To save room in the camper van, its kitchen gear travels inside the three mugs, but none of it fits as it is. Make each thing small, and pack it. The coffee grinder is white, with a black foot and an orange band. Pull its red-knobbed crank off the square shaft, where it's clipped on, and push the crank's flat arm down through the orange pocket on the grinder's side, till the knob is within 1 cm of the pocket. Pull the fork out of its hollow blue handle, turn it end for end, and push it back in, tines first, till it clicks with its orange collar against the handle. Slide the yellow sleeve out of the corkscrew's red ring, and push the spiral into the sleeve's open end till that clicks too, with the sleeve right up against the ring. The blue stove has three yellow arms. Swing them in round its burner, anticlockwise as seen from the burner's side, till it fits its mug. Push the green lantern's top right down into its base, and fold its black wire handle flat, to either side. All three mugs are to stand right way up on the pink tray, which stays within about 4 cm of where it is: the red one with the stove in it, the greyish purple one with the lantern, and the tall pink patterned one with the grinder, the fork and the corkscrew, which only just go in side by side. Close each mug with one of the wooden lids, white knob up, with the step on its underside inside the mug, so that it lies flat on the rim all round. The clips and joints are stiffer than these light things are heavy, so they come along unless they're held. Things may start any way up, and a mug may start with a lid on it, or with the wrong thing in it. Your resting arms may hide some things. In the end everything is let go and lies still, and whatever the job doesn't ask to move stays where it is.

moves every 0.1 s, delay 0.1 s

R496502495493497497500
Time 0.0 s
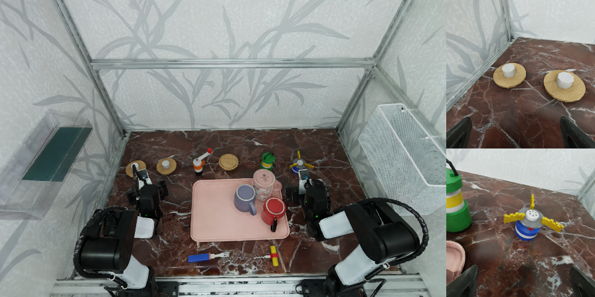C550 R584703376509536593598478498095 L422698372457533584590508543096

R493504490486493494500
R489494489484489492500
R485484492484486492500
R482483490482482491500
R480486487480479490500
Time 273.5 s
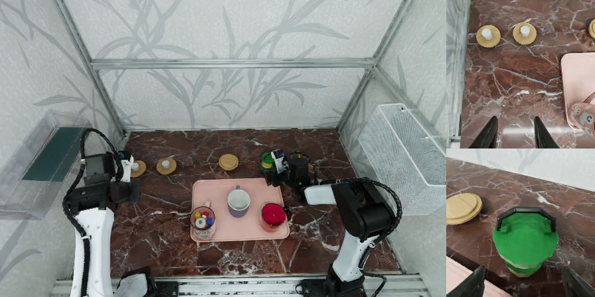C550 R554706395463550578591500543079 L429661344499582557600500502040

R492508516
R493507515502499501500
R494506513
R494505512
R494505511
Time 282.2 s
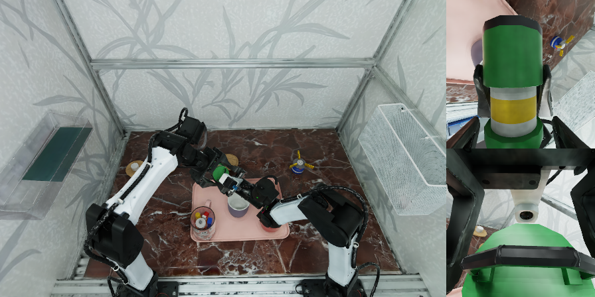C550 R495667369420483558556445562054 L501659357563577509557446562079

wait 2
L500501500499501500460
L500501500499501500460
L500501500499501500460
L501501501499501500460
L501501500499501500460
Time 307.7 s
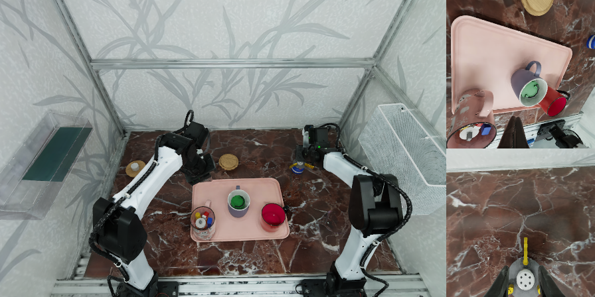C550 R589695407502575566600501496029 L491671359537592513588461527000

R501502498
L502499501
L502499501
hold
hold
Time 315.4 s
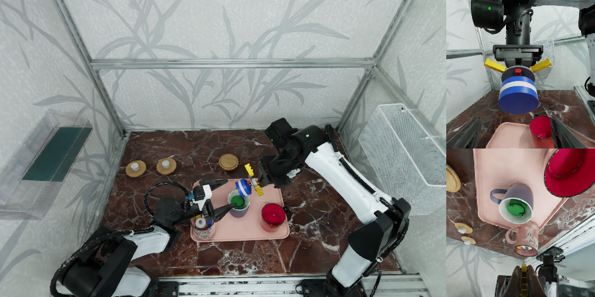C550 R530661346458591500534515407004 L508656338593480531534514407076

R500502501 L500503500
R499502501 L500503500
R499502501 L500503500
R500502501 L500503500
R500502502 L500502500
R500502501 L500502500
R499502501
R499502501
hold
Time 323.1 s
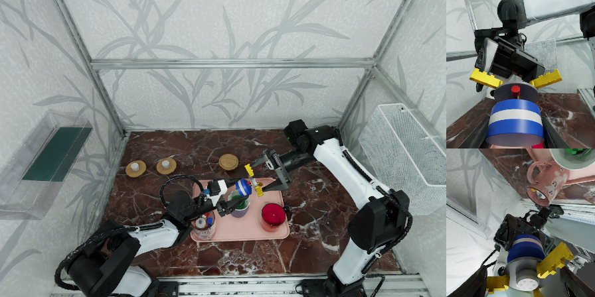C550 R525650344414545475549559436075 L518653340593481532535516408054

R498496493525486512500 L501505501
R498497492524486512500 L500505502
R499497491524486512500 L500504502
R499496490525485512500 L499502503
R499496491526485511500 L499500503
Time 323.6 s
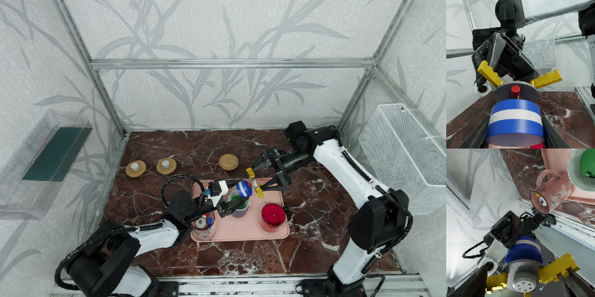C550 R526652344414544475551578463075 L518654340594483531533515407054

R499495491526485511500 L499498502
R499495492526486511500 L499498501
R499496493526486511500 L499498501
R499495493526486511500
R499494494527486511500
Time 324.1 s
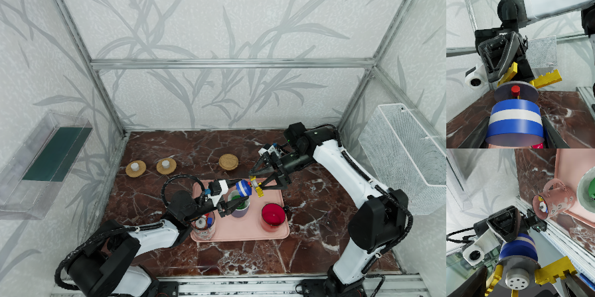C550 R526653344414544474547588493075 L518654341593483532535514407054

R499494494527486511500
R498494495527486511500
R498494494527486511500
R498493494527485511500
R498493493527485511500
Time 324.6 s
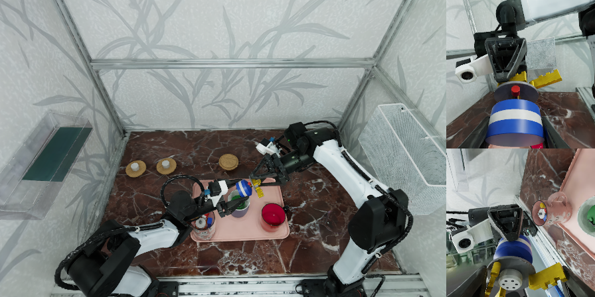C550 R526653344414544475538589524075 L518654340593482531534515407054

R498492492526485511500 L499501502
R497491492526486511500 L499500504
R497490491526486510500 L498500505499496499490
R497490489526485510500 L497499506499496499490
R498490487526485509500 L497499506499496499490
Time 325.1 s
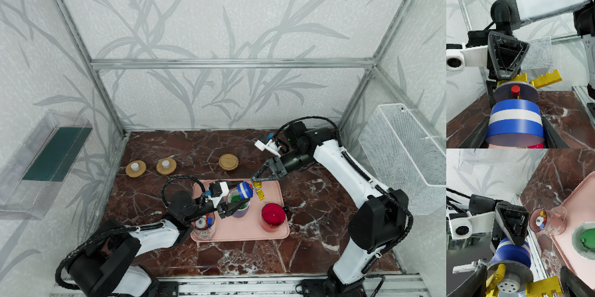C550 R526653345413542476524581553075 L519654339594483528531515406054

R498491486526485509500 L496498507500496499490
R499492484526485508500 L496498507500496499490
R500493482526485508500 L496497507500496499490
R500494483525485507500 L497496503501498499490
R501497483525485506500 L497495502502498498490
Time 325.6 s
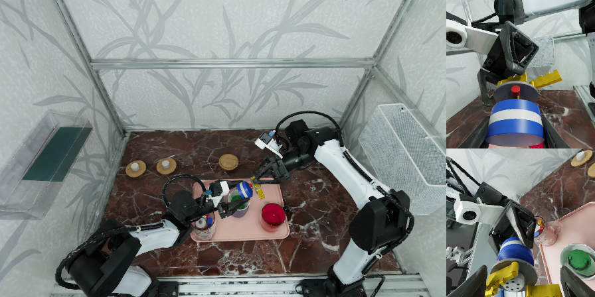C550 R525651346412540477510565575075 L519655340594484530532514406054

R500500485524485506500 L500496497
R501500489524486507500 L506499487503507501490
R501500489524486507500 L507499486502507501490
R500500490524486507500 L507500486502507501490
R500500491524487507500 L505500488502506501490
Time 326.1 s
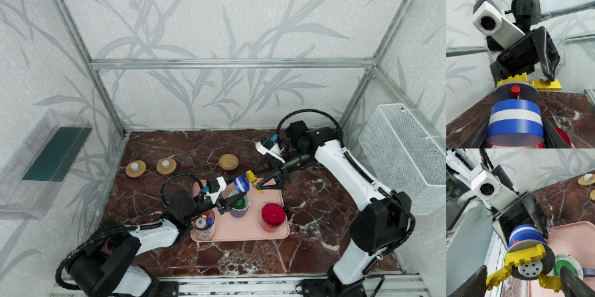C550 R526651344412541475492539592075 L517654344591482538540513409054

R500500492524487507500 L505500490502506501490
R500501493525487508500 L504500491502505501490
R499501495525487508500 L503500493502504501490
R499500497526487508500 L502499494501503500490
R498499499525487508500 L502499496
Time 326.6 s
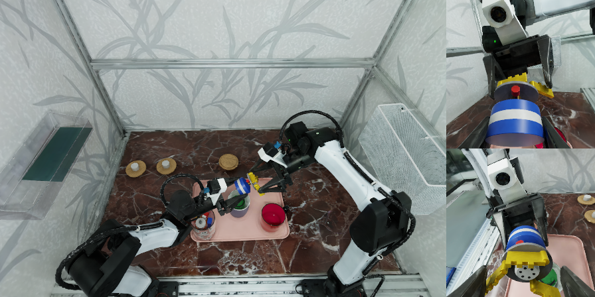C550 R526651344413541474477512597075 L517654342592482535537514408054

R498499500525487508500 L501499497
R498499501524488508500
R497499501523488507500
R497500502521489507500
R497500502521489507500
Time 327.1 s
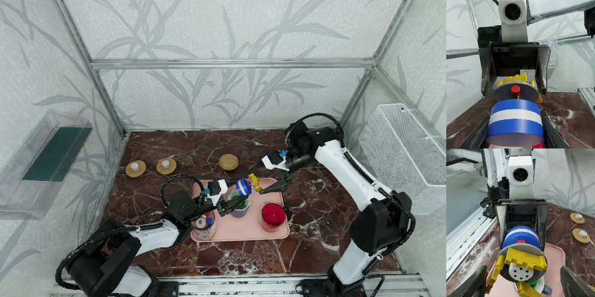C550 R526650344413541474465484592075 L518654341593482533535515408054

R497501501515492505500
R498501501510495503500
R498502501505497502500
R498502501504497501500
R498502501503498501500
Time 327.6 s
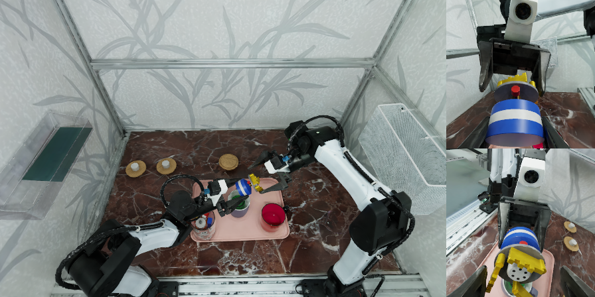C550 R525650344413541474460470587075 L518654341593482532535515408054

R498502501
R498502501
R498502501
R498502501
R498502501
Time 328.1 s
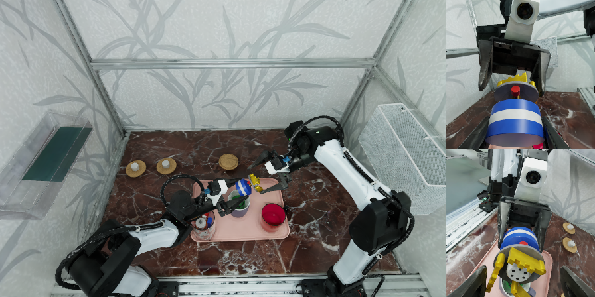C550 R525650344413541474459468586075 L518654341593482532535515408054

hold
hold
hold
hold
hold
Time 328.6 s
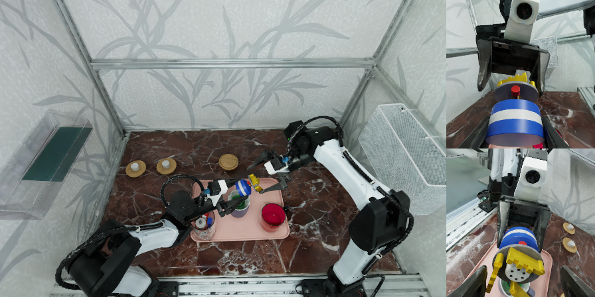C550 R525650345413541474459468585075 L518654341593482533535514407054

hold
hold
hold
R501500499 L500499500
R501501500 L501499499
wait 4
R505498500
R509497501
R512495501
R510495500
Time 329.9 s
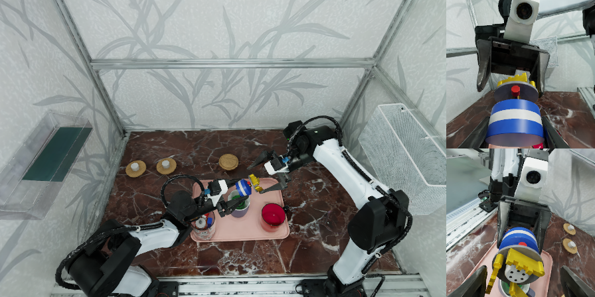C550 R525650345413541473458468585075 L518654341593482533535514407054

R512494502
R512494503
R512492503 L500503501
R512490501 L501506501498500503490
R510490499 L501507501498500503490
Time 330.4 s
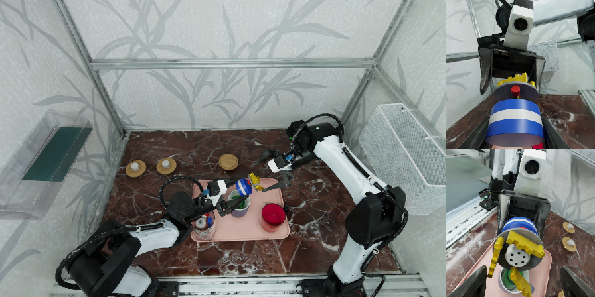C550 R528650347413541473458468585075 L518652340592479533536516408054

R508491498 L501507501498500503490
R506492497 L501508502498501503490
R505493497 L501507501498501502490
R505493497 L501505501
R505493497 L501503501
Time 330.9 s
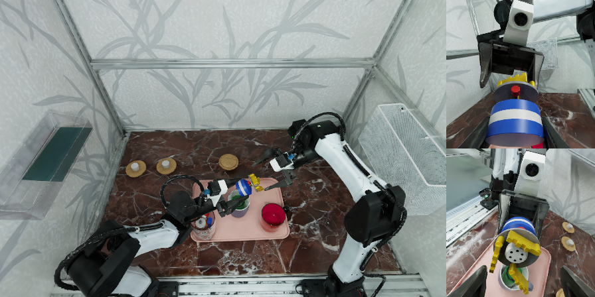C550 R529650347413541473458467584075 L518653340593481533535514408054

R504493498 L500502501
R502494498 L500502501
R501496498 L500502501
R501498497 L500502501
R500498498
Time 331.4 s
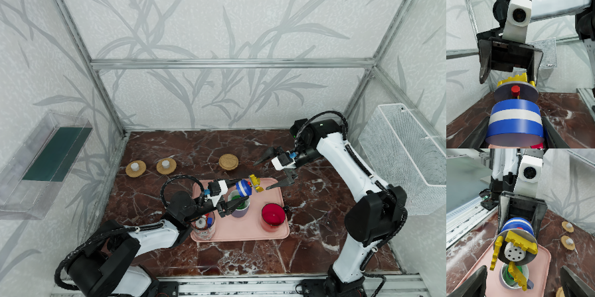C550 R530649347413541473458468585075 L518654340593482532535514407054

R500498498
R500498498
R500498498
R500498498
R500498498
R500498498
R500499498
hold
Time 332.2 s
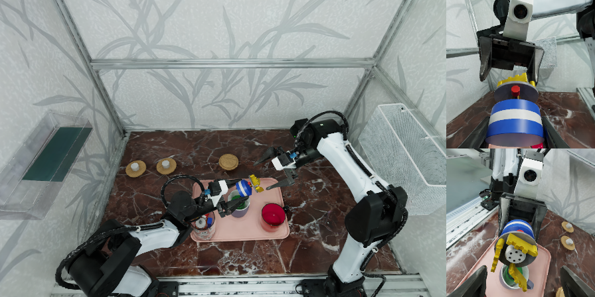C550 R530648347413541473459468585075 L518654340593482532535514407054

hold
hold
hold
hold
hold
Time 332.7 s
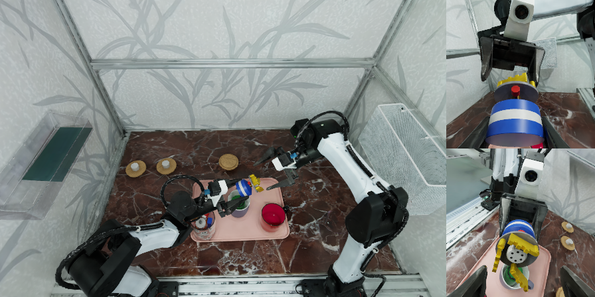C550 R530648346413541473458468585075 L518654340593482532535514407054

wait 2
R500498501483509495500 L489496496512495501490
R500497500466517489500 L477492492524490502490
R499495499454523484500 L468491488530487503490
R499493499449526482500 L465486486533486502490
R499491499446529481500 L476484490525489500490
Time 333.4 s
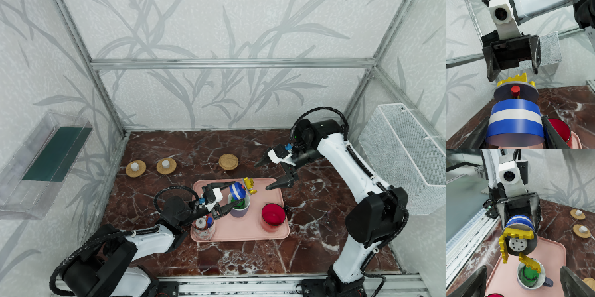C550 R530648346413541473470499595075 L512655338591479535540530414054

R499489499445530480500 L487488494516493500490
R499489498444531479500 L495492498509496500490
R498489499444531479500 L496495500505497500490
R497490499444532479500 L496496500503497500490
R498490500444532480500 L497497500502497499490
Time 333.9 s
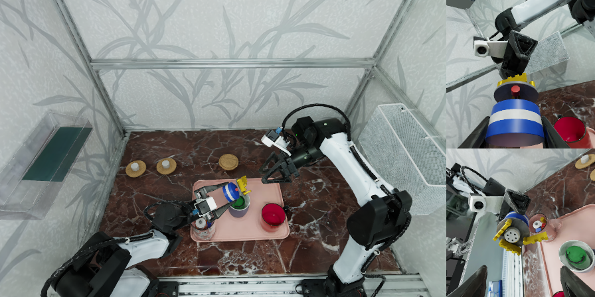C550 R530646344413543475506560580075 L508652337589474536545544422054

R498490500445532480500 L497498500
R498489501446533481500
R498490501446533481500
R498489500446533481500
R497489501449532482500
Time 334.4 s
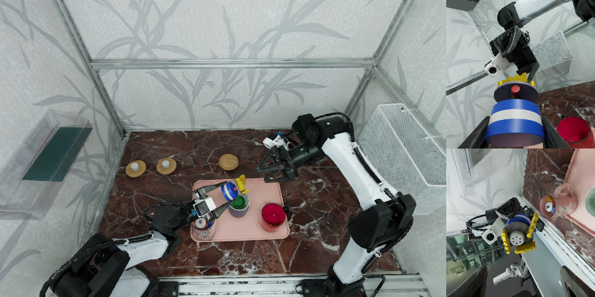C550 R530642342414545476546589503075 L507651337588472538547545424054

R497489502452532483500
R495490503460528486500
R494490506469524488500
R485498504483516492500
R478506501493509495500
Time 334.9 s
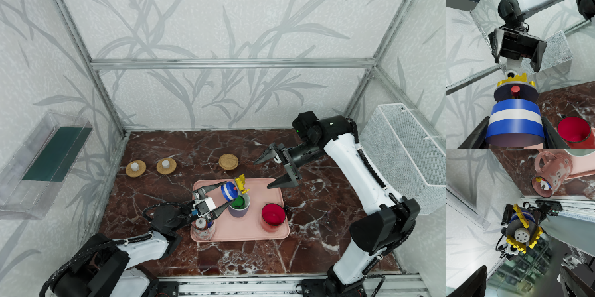C550 R528639340415547477551562440075 L507651337588472539547545424054

R482507501500504498500
R489504508504503499500
R494500514507503500500
R496500513507502500500
R498501512507501500500
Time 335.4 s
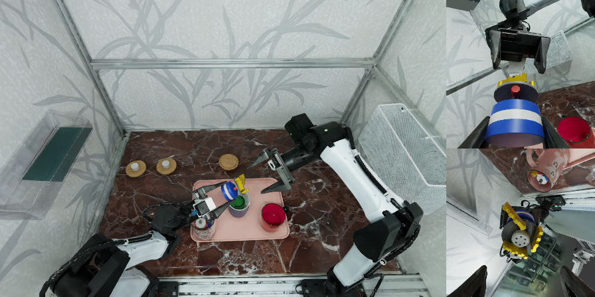C550 R524640337415548476550554432075 L507651337588472539547545424054

R498501511507501500500
R498501509506501500500
R498500507505500500500
R499500504503500500500
hold
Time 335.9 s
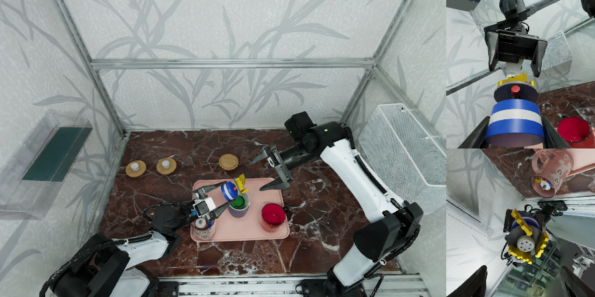C550 R523640340415549479549557434075 L507651337588472539547545425054

hold
hold
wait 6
R493502501501501500500
R485506502502501501500
R479511500
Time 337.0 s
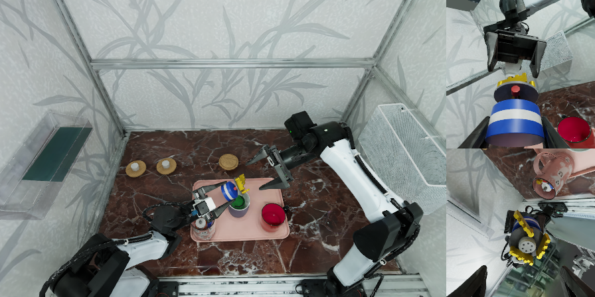C550 R522640340415549480549559435075 L507651337588472539547545425054

R478514497
R481512494504499500500
R485510492507497501500
R490504495512494502500
R494501499515493503500
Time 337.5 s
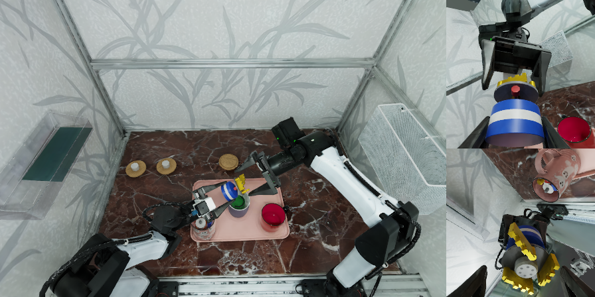C550 R515646338416550478552560439075 L507651337588472539547545425054

R497498502519491505500
R497497502522489506500
R498497501524487506500
R498498500525486507500
R499498499526486507500
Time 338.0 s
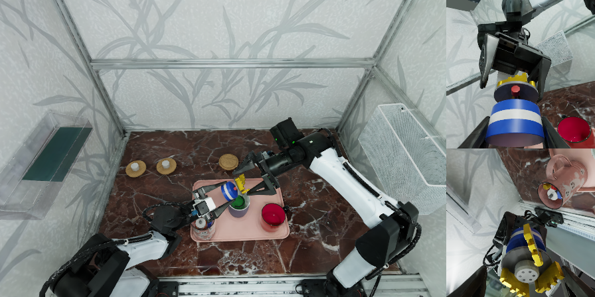C550 R514646338416550479554573459075 L507651337588472539547545425054

R499499499526486507500
R500500498526486507500
R501501498526486507500
R501503497526485507500
R502503497525486506500
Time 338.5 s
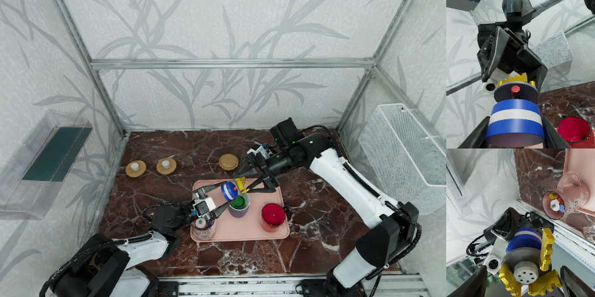C550 R514647338416550479552585490075 L507651337588472539547545425054

R502503498525486506500
R503503499525486507500
R503503499525486507500
R502503499525486507500
R501501499525486507500
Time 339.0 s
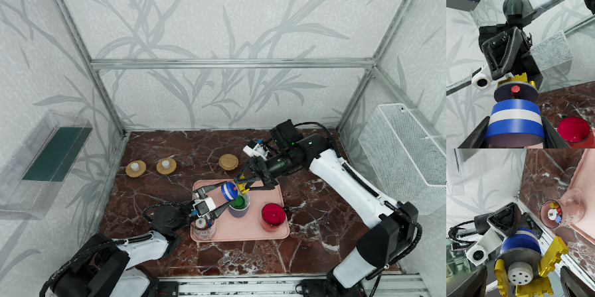C550 R515648338416550478546586522075 L507651337588472539547545424054

R501499500525486507500
R501499500525486507500
R501499500525486507500
R501499500524486507500
R500498500524486507500
